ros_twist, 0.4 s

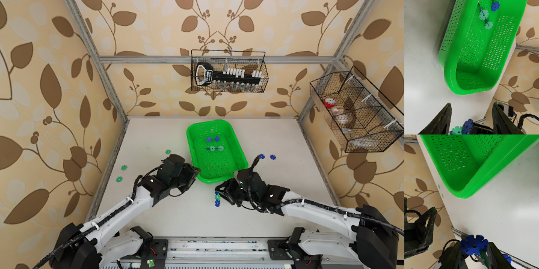R 194 -8 133, 32 71 -63, -35 -53 -77, 31. L 256 93 162, 51 -56 -65, 44 -48 76, 50. Camera -114 63 882, 64 0 -77, 0 -100 0

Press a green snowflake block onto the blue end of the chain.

right_twist: {linear: {x: -0.002, y: 0.003, z: -0.023}, angular: {x: 0.00, y: 0.01, z: 0.01}}
right_gripper: {position: 0.020}
left_twist: {linear: {x: 0.111, y: 0.087, z: -0.021}, angular: {x: 0.24, y: 0.27, z: 0.28}}
left_gripper: {position: 0.050}
